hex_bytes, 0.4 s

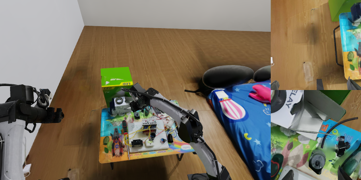R -8 777 553, -27 90 36, 85 4 52, 58. L -405 572 358, -2 88 48, 100 0 3, 92. Camera 887, -1 74 67, 100 2 0

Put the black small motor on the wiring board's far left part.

7F18058148007F67FE5F9800800800800800800000
